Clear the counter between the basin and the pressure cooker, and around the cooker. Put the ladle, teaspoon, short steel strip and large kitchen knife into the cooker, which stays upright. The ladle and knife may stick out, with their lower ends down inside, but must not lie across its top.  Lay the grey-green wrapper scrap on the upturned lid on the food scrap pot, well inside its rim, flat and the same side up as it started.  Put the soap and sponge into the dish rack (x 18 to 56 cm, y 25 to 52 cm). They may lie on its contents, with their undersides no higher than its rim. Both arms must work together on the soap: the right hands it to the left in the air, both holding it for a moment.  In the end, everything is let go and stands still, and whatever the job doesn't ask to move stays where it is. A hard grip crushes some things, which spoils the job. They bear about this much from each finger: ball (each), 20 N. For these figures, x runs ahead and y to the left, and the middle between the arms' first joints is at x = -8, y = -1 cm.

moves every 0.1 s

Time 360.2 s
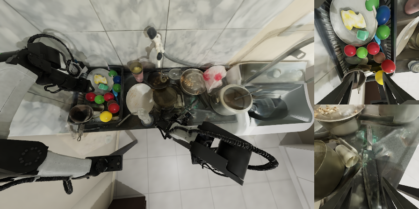C574 R554657272554562557571502430060 L409612302501599515600500490063

R506492497502499494500
R505494498501499495500
R503497499500499497500
R502499500
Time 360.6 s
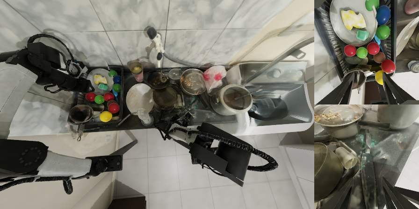C574 R555655271557558558572500430060 L409612302501599515600500490063

hold
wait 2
R502508501
R505515503500498499500
R505516504
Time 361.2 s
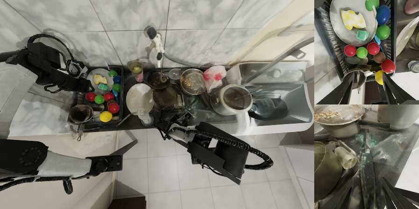C574 R556657271557557559573498431060 L409612302501599515600500490063

R504517505
R503516507502498502500
R503515507502499502500
R504513506
